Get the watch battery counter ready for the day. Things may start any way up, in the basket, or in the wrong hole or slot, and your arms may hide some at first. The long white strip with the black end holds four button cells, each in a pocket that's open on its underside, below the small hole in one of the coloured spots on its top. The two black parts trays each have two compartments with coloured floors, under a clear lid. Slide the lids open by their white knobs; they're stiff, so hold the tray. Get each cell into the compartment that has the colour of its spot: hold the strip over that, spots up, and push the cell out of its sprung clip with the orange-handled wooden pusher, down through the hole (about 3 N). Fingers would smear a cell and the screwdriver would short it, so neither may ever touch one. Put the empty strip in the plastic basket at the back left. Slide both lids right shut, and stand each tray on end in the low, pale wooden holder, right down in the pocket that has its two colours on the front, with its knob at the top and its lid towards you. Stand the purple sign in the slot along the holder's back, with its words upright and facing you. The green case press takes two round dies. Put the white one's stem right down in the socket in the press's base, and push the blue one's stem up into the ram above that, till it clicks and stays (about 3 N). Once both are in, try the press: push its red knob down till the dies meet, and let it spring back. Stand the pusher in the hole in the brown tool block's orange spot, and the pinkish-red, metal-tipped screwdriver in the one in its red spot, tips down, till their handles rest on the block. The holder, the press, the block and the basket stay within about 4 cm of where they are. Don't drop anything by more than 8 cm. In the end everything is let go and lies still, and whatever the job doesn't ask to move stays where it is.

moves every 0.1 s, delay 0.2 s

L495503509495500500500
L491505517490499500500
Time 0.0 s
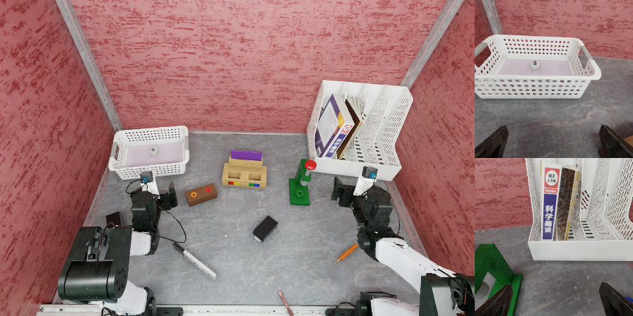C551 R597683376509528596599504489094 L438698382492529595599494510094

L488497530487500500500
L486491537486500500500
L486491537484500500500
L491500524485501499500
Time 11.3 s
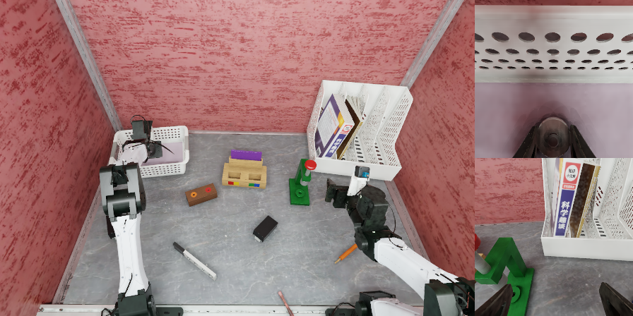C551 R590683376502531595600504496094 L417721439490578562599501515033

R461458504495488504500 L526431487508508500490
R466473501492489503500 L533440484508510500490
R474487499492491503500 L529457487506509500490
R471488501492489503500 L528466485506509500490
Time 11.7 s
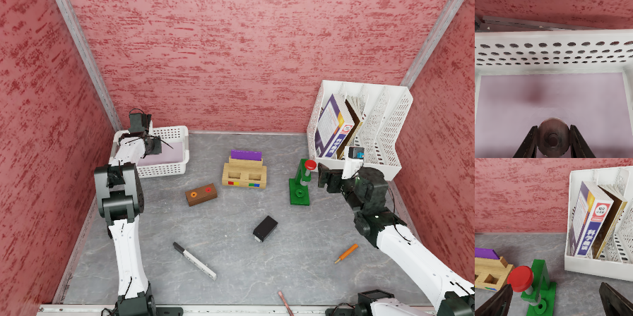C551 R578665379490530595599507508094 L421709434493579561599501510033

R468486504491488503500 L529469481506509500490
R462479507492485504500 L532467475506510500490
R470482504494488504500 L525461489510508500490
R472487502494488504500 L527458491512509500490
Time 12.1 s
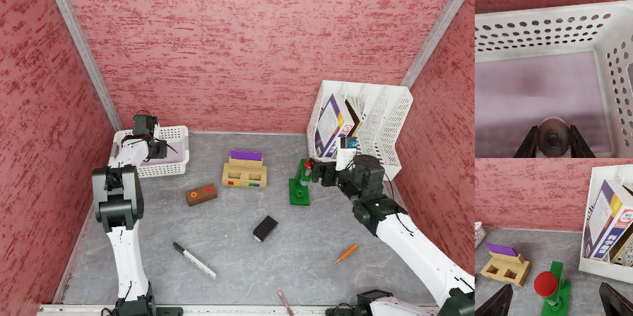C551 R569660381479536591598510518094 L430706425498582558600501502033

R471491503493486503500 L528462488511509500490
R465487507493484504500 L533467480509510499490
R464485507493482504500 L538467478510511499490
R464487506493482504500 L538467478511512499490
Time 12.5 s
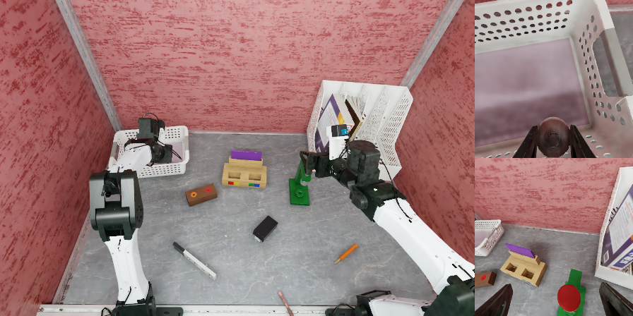C551 R561655384468539586595514529094 L438703417503581558600501494033

R465491505493481504500 L537469478510512499490
R467497505493481504460 L538473478510512498490
R468500505493480503460 L537475478510512498490
R470501505494480503466 L537477477509511498490
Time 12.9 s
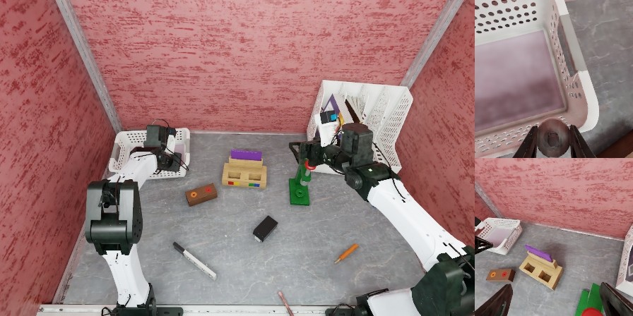C551 R552651389453542578588521542084 L448700407510581558599500483033

R473503506495480503486 L537478478510511498490
R475506506495480504492 L537479479510511498490
R477508507495480504500 L537481479510511498490
R480512508495480504500 L536483479509511497490
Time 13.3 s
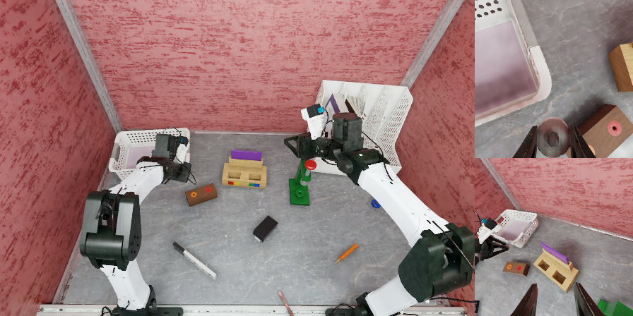C551 R543653392439545565579527555041 L459700396517581556596500472033

R482514508495480504500 L537485479509511497490
R483516507496480504500 L536486479509511497490
R485521508496480504500 L537488479509511497490
R487525509496480505500 L537490480509510496490
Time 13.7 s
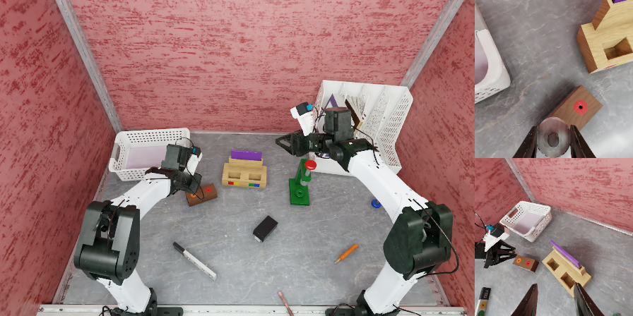C551 R537658397427546551568534566040 L470702386523581554592500461033

R489528509495480505500 L536490481509510496490
R493532508496481505500 L535493482509509496490
R496534506496482504500 L535494483509508496490
R499536504496482504500 L535495484509508495490
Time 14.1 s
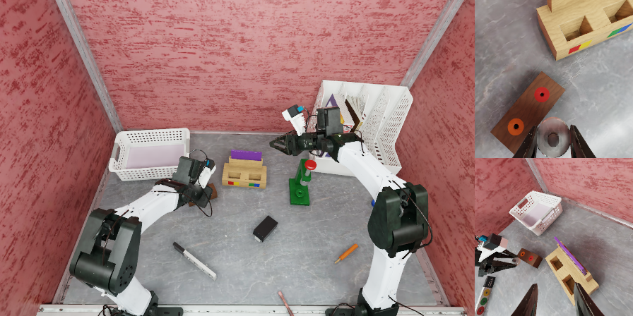C551 R534668403419545536555540574040 L480705376529581550587500450033

R499524501498486504500 L524490493509504495490
R500523504498487504500 L522492495509503495490
R500524508497487505500 L523494495509503494490
R501527515497487505500 L527499490509504495490
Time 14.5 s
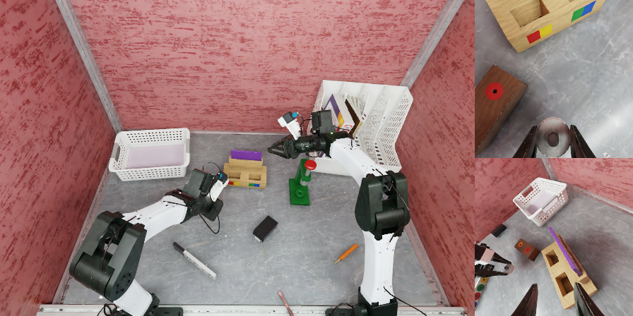C551 R534680406414545524545544578040 L489710367534582547581500441033

R502529509496488504500 L525497493508503495490
R503520498495491503500 L517500500508501495490
R501506490496494503500 L510503506508499494490
R499496490497495503500 L505509506507498495490
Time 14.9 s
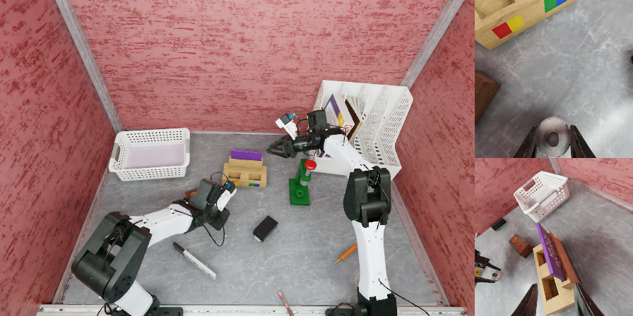C551 R534689413411544516536544582040 L495714362538581546577500436033

R499493492498496504500 L505509505506498496490
R499493493498497504500 L507501508506498495490
R499497494498497503500 L507496508507499495490
R500498494498498503500 L506495507507499495490
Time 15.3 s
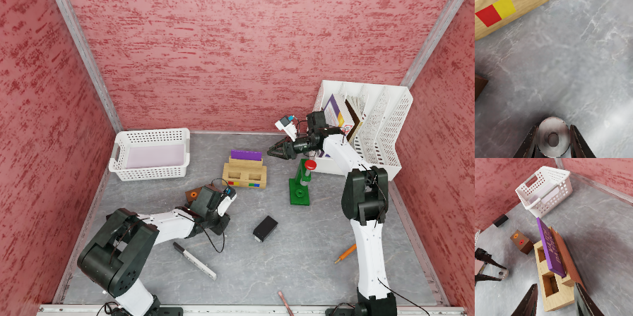C551 R535690412411544513534545582040 L495720360538580546577500437033

R500498494498498503500 L504497504506499496490
R500498494498498503500 L504499503505499496490
R500497494498498503500 L503499503505499496490
R500497494498498503500 L503501502504499497490
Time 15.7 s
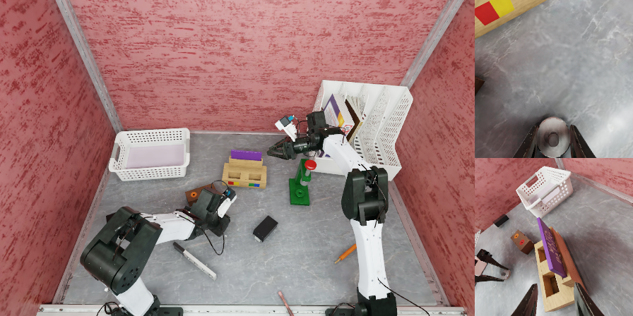C551 R534690412411543513534546582040 L496721361539579548577500437033

R500497495498498502500 L502501501503499497490
R500497496 L502500500502499498490
R501498497
R501498499
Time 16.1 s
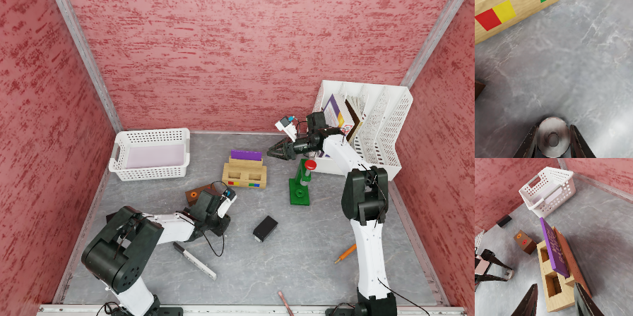C551 R534690411410542511532547582040 L496721362540577550577501437033

R501497499
R501497500
R501497500
R501497500
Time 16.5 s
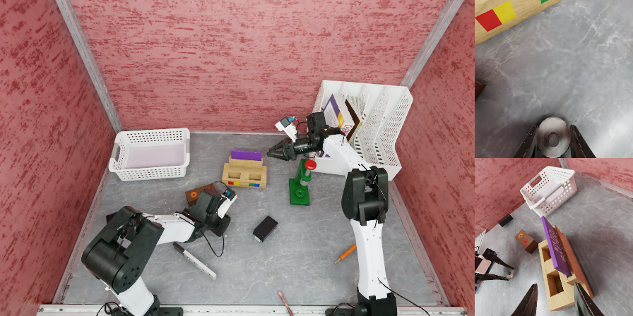C551 R534690411410542510531548582040 L496721362540576551578501437033

R501497500
R501497500
R501497500
R501497500
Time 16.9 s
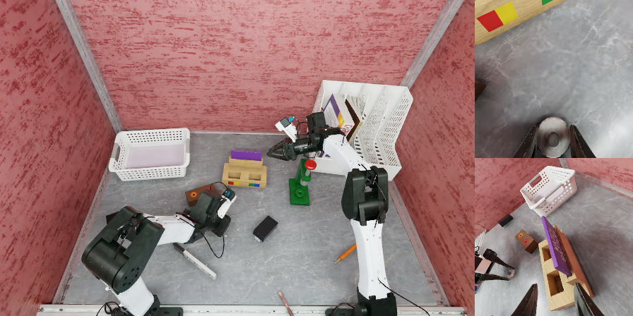C551 R534690411410542510531548582040 L496721362540576552578501438033

R500497500
R500497501
R500497501
R500497501
R500498501
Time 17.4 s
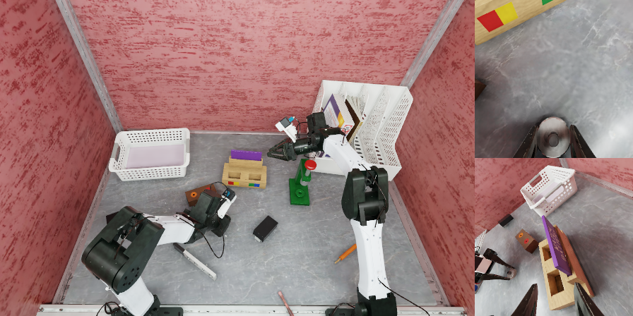C551 R534690411410542510531548582040 L496721362540576552578501438033

R500498501
R500498501
R500498501
R500498501
R500498501
R500498501
R500498501
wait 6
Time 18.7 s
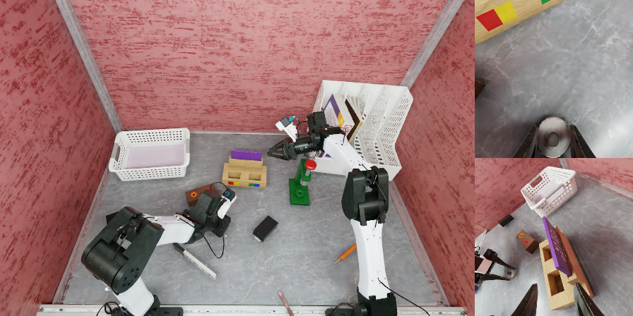C551 R534689411410542510531548582040 L496721361540576551578501438033

hold
hold
L500500500500500500520
L500500500500500500520
L500500501500500500518
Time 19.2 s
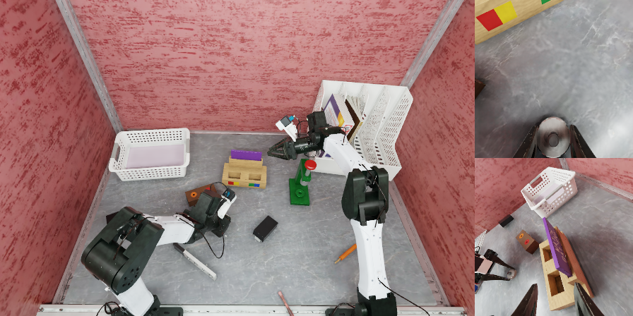C551 R534689411410542510531548582040 L496721361540576551578501438033

L502496505502500498500
L503495506503500498500
L503495506503500498500
R497504500506497498500 L497489498503500498500
R495507500513494496500 L491484489503500498500
R492508501518491495500 L491471490503500498500
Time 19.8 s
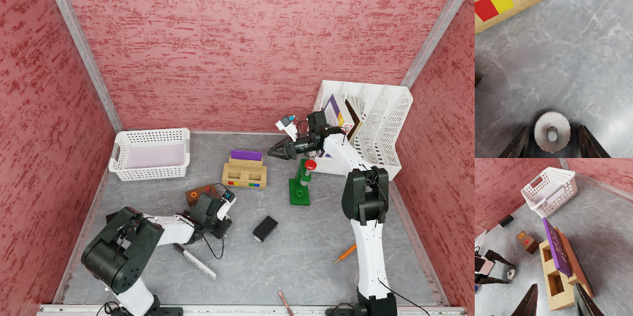C551 R534689411410542510531547583040 L495723360539578549578501438052

R491509502520490493500 L496461499504500498500
R492509502515492494500 L501465508505500497500
R490510501516492492500 L503475510504500498500
R489511501517491491500 L504484511504500498500
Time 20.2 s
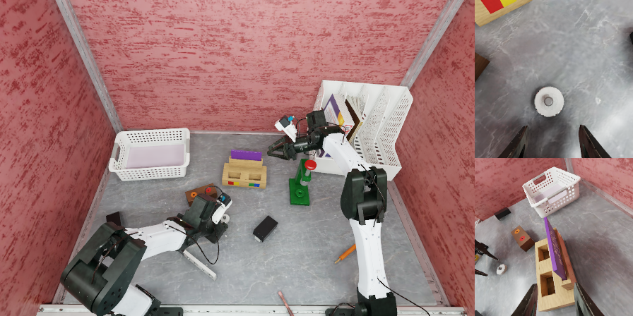C551 R534689412410542510525532591040 L492717354539578548578500437052

R487511502520491490500 L505486512505500498500
R486512503521490490500 L506483515506500497500
R484514502516492491500 L507482516507500496500
R484514504512494493500 L507482517507500496500
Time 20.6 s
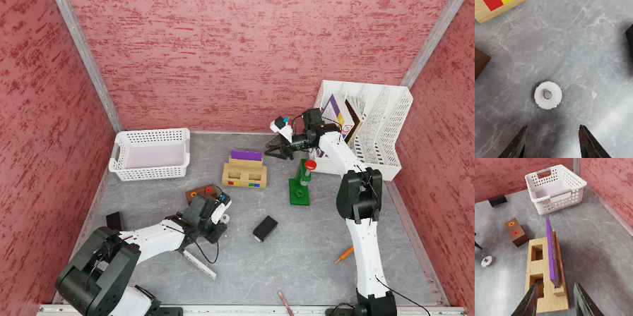C551 R531689413411545510518514597040 L491717352538580546578499437052

R485515502507497494500 L508481518508499496500
R490513501504499495500 L507481518508499496500
R491512500502500495500 L507481518508499496500
R492512501501501496500 L507481518508499496500
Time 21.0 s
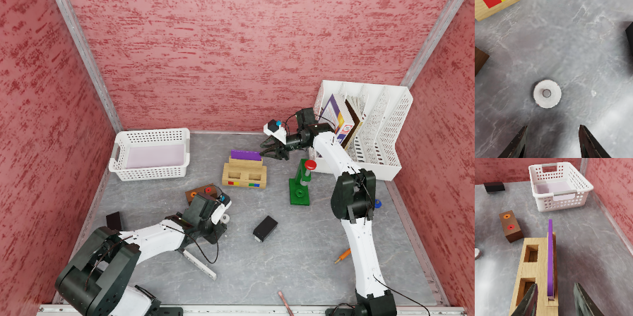C551 R527691414412547510511501599040 L491717352538581545578499437052

R491513500501501496500 L507481518508499496500
R489515500500501497500 L507481518508499496500
R489516499499501497500 L507483517508499496500
R491512499499501497500 L505486514506499497500
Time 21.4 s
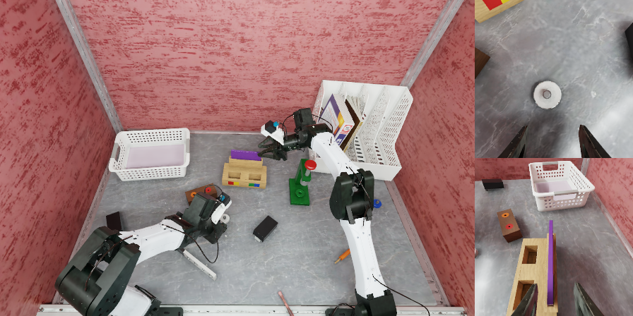C551 R525692414413548510510498599040 L491716353538580546578499437052

R494510500499502497500 L502491509504499498500
R497510500498502497500 L501494506503499499500
R498510500498502497500 L500496505
R497509500498502497500 L500496505
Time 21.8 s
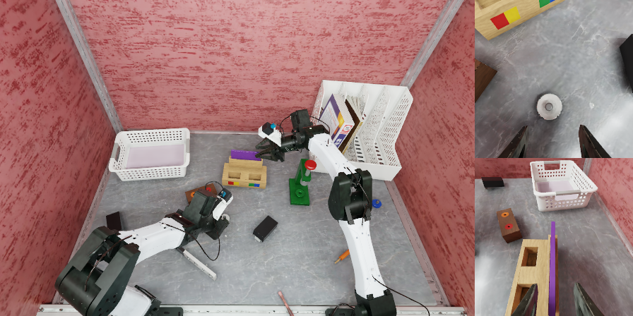C551 R523693414413548510509497600040 L493714355540577549578500437052

R497509500498502497500 L500496505
R497509500498502497500 L500496505
R497509500498502497500 L500496505
R497509500498502497500 L500496505
R498508500498502498500 L500496505
R498507499498502498500 L500496505
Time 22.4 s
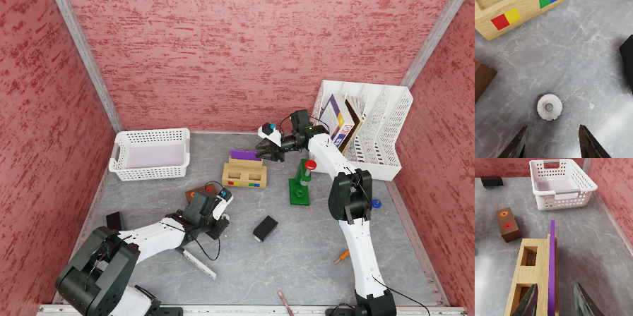C551 R523693414413548510510497599040 L493713355540577549578500437052

R500505500 L500497504
L500497503
R500497501 L499498502
R500497500 L499499502
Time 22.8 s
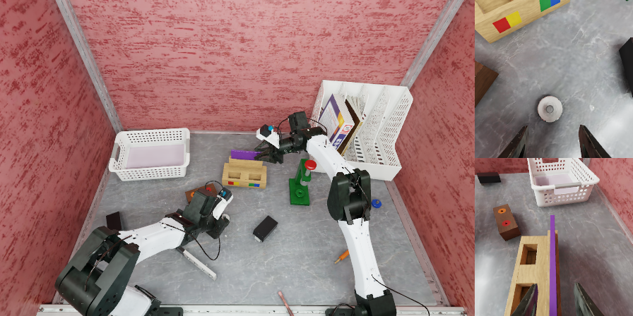C551 R523696413414550510511499599040 L493713356541576550578500437052

R500497500
R500497500
R500497500
R500497500
R500497500
R500497500
R500497500
R500497499
R500497499
R500497499
R500496500
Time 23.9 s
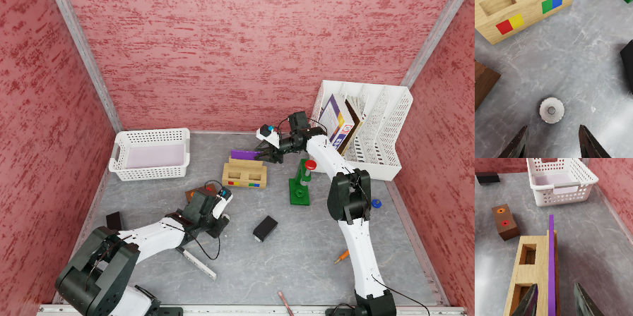C551 R523696414414550511512499599040 L493713357541576551578500437052

R500495500
R500495500
R500495500
R500495500
R500495500
R500495500
R500495500
R500495500
R500494498501500501460
R500494497501500501460
R500493497501499501483
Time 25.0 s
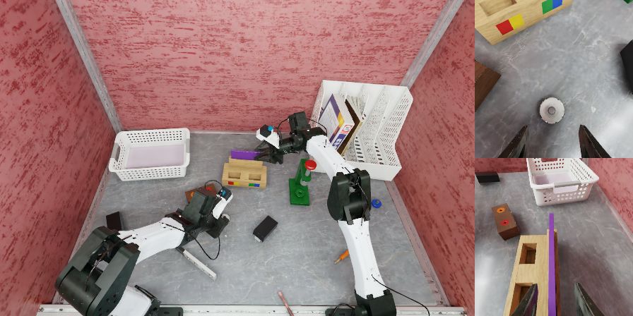C551 R523697414414551510512499599029 L493713357541576551578500437052

R501492499
R501492499502500499496
R501492499
R501493499
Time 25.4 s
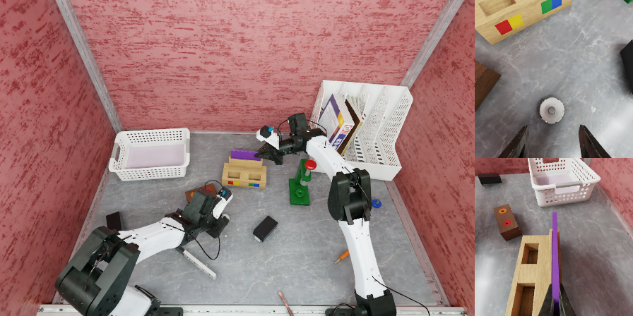C551 R522697413414550510511500599006 L493713357541576551578500437052

R501492499
R501492499
R501492499
R501492499
R501492499
R501492499
R501492499
R501492499
R501492500
R501493499
R501493499
R501492499
R501492499
R501492499
R501492499
R501492499
R501492499
R501492499
R501493499
R501493500
R501493500
R500493500
R500493500
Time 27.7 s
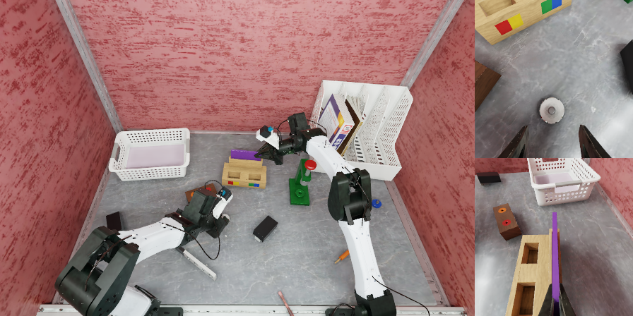C551 R522697413414550510512500599006 L493713357541576551578500437052

R501492499501500500496
R501491499500500500496
R500479502
R499468505
R499473505
R500496501
R502521495491500499496
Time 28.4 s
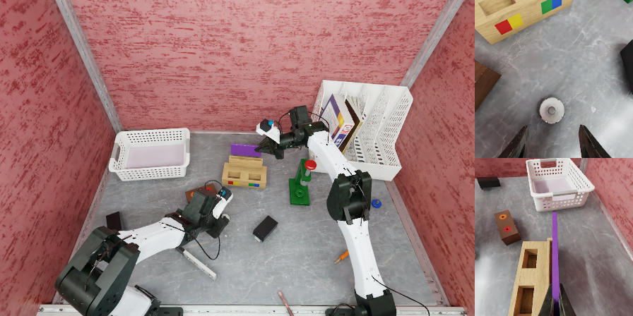C551 R522687415414550513512495599006 L493713357541576551578500437052

R502527497492500499496
R501521500495499500496
R500514501497499501496
R499507503
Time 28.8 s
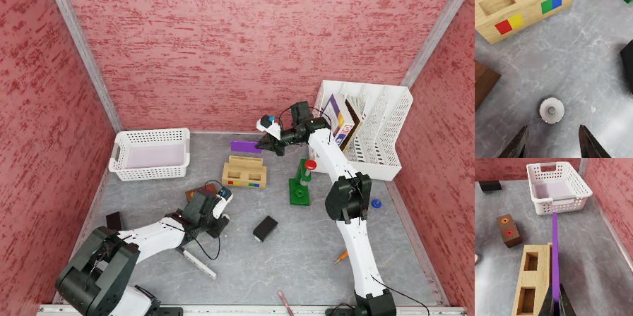C551 R522686414415552512513498599006 L493713357541576551578500437052

R499509502
R499509502
R499510502
R500510503
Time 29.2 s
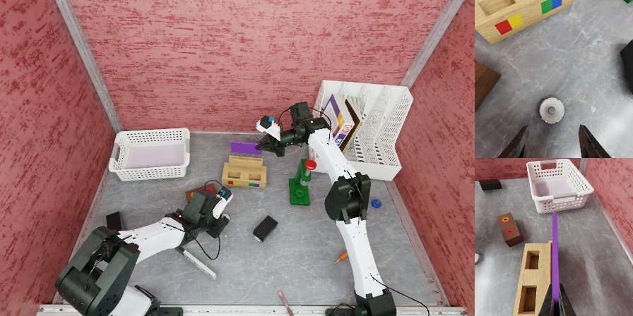C551 R522686414415552511513499599006 L493713357541576551578500437052

R499510503
R499510502
R499509503
R499509503
R499509503
R499510503
R499510502
R499510503
R499510503
R499510503
R499510503
R499511503
R499510502
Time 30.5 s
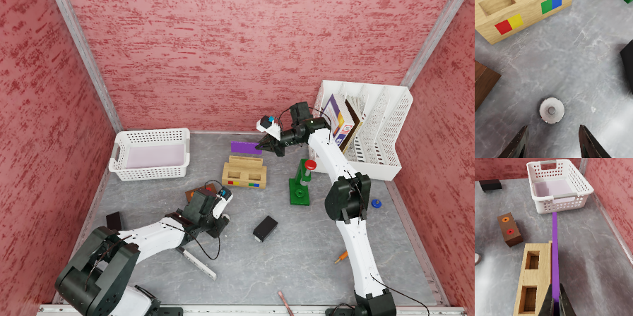C551 R522686414415552511513499599006 L493713357541576551578500437052

R499505500
hold
hold
hold
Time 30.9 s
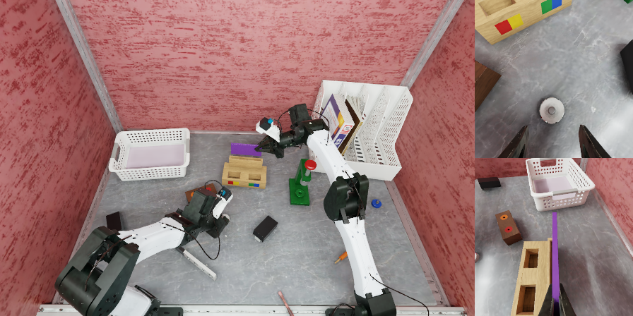C551 R522689414416552511513500599006 L493713357541576551578500437052

hold
R499498500
R498496499
R498496499
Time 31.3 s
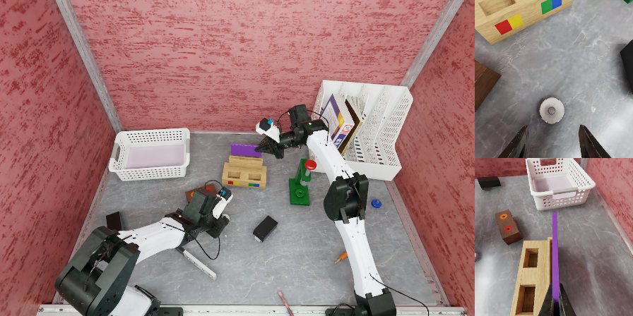C551 R522690414415552510512500599006 L493713357541576551578500437052

R499496499
R499495499
R499495499
R508486492498503499496 L504495497497498495526
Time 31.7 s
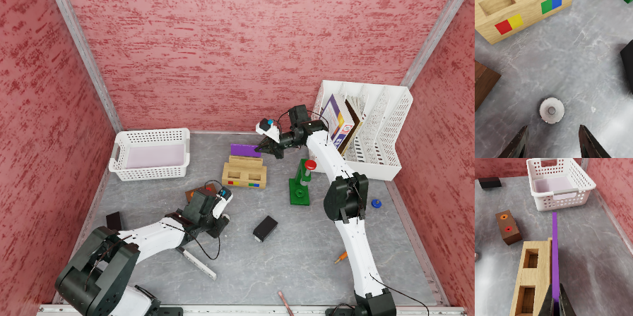C551 R522690414415552510512500599006 L493713357541576551578500437052

R517476485495506496495 L507490495494496491526
R523465481494509494496 L509487494493494488514
R526446483498512493495 L511485495490492485500
R527444481496515491495 L511486495488492484500
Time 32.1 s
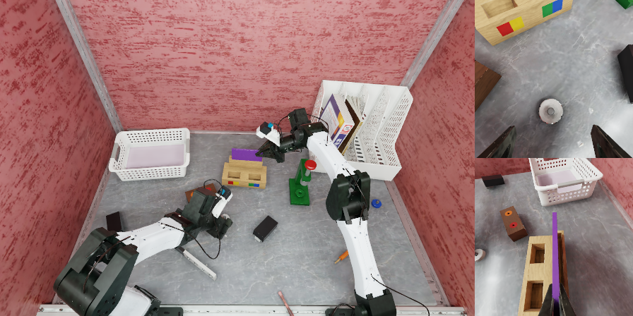C551 R524692410416554508513507599006 L494711357542575551579497439077

R523454481494515491495 L510488496487492485500
R519462478492519490495 L511487496486492483500
R518471473489522489495 L512486496484491481500
R516476467489526490495 L513485496483490479500
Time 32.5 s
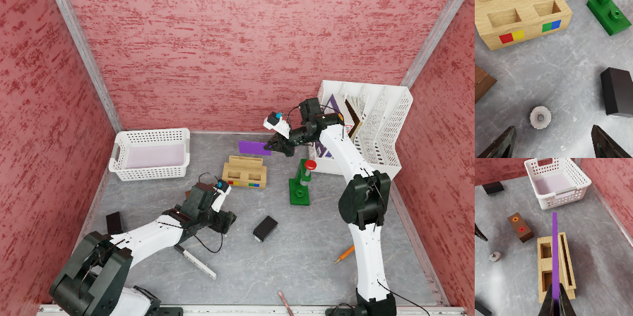C551 R530677405421559515524507597006 L497705358549572550582481446077

R511472466493527491495 L514485497483489478500
R506476464496529494495 L515486496482489477500
R503479469498530495495 L515487497483489477500
R503488472500531498495 L516486499484489476500
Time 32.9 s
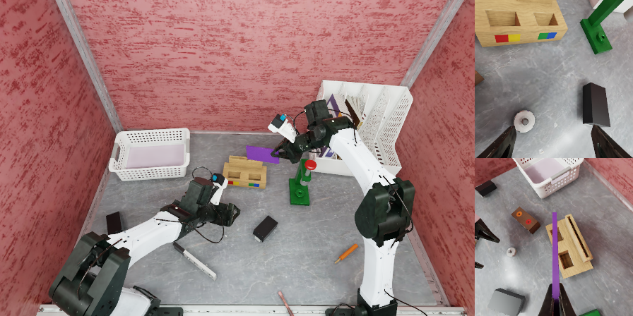C551 R533672392431569521544517588006 L500700358557568546582460459077

R502493476501533499495 L516485501485488476500
R500500478502534502495 L516486502485488475500
R498500480504534504495 L515488501484489475500
R495503484506534507495 L514492500484489476500
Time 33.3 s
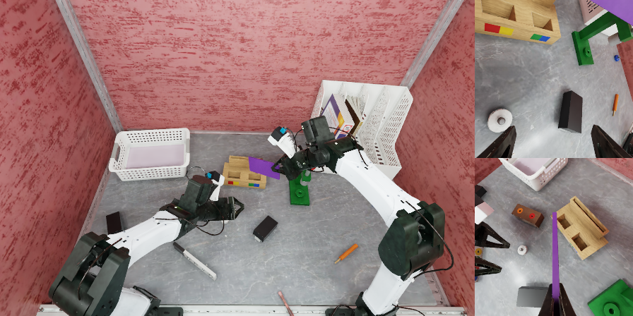C551 R532673377441574532564519574006 L503696359565562544575439476077

R493504488507534508495 L513498498483490477500
R495497500508528508495 L510503497486493483500
R493498505509526509495 L509505497487493485500
R490501505510525510495 L509506497488494485500
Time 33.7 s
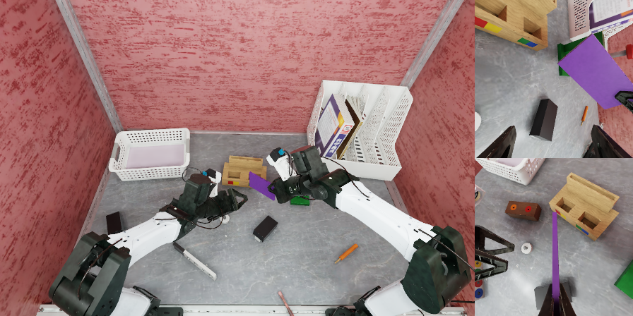C551 R529681364450575543580521556006 L507691361572552546561421492077

R489506501510524510495 L509507496488494485500
R488509497509522511495 L509509496488494485500
R491505501510522512495 L509508496489495486500
R494501504511521512495 L509507496490496488500
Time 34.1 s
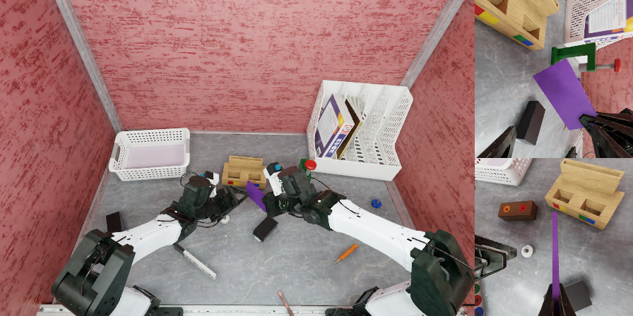C551 R524690359455573551587524543006 L508690362575546548550413504077

R494496506511519511495 L509507495491497490500
R495491508511516511495 L508507495492498491500
R497487511509514509495 L506509494493499494500
R499489511508511507496 L505515493493499494500
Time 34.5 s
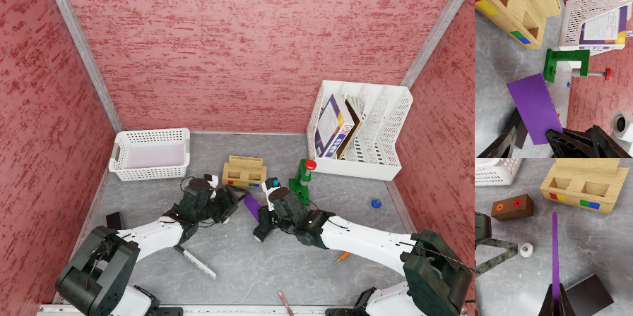C551 R521698354458570558590527533006 L509689363577540549539409513077

R499490511507509505495 L505519491493499494500
R500494508506508504495 L505522490493498494500
R500497506505507502495 L505520490493498494500
R500498506505507502496 L505515492494498494500
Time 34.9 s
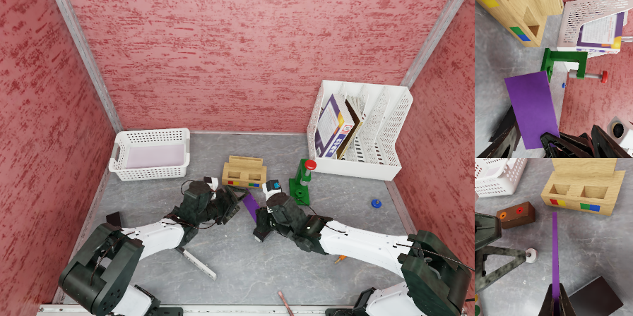C551 R520698354457566562590531530006 L510691362578538550533407518077

R501499506505506502495 L504514494495497494500
R501500506505506502495 L504515494495497494500
R502497507505506501495 L503514494495498496500
R501495508505506501495 L502511495496499497500
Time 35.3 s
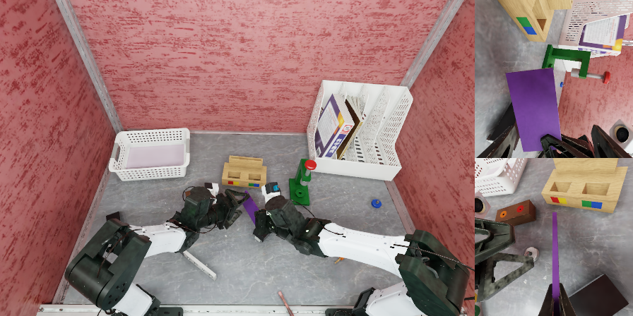C551 R519700353457565563590531529006 L511694361579535550528406522077

R501493509505506502495 L502508495
R502493510505506502495 L501509495
R502493509505506502495 L501512494
R503494509504506501495 L500513493497500501500
